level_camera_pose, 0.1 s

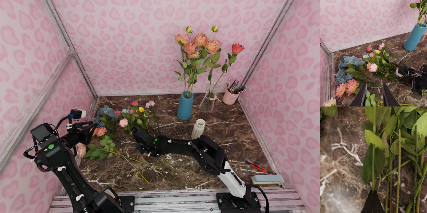R -127 836 400, -43 77 47, 70 -4 71, 0. L -310 567 361, 37 38 85, 92 -1 -40, 25. Camera 876, -1 77 63, 100 1 0
R468709350457577547570496571000 L422642340537538585592499460025

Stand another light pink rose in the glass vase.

R466697351450567554572498570000 L423642340537538585592499460025
